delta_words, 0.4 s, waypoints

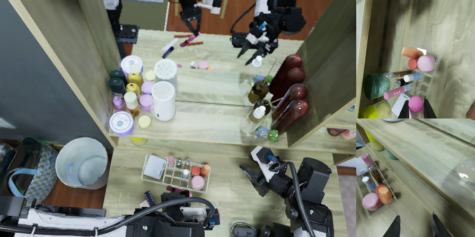R 216 745 178, -58 51 63, 74 0 68, 37. L 33 746 83, 41 73 55, 11 57 -82, 15. Camera 896, 1 92 40, 100 -1 0

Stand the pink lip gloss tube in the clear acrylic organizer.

R right 0 open 1 L left 21 up 23 away 46 ccw 24 tipright 31 close 15
